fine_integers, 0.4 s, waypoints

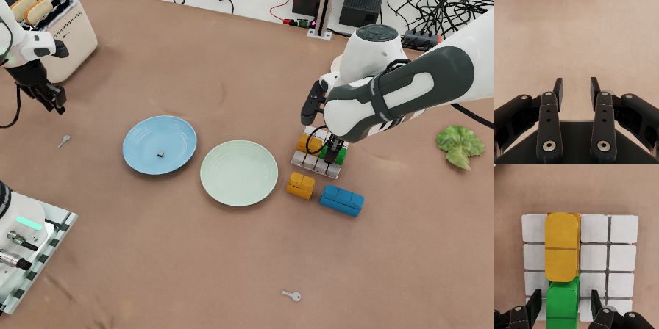R 431 -136 40, 0 -1 -100, 99 -11 0, 58. L 326 633 58, 0 0 -100, -3 -100 0, 35. Camera -98 -70 719, 52 17 -84, 31 -95 0
43053,-13593,3960,23386,20953,-97,5770,32590,63297,5790,31407,-466,52,3468

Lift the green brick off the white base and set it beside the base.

42990,-13564,3938,23375,20962,-84,1774,32604,63279,5777,31391,-541,-7,3412
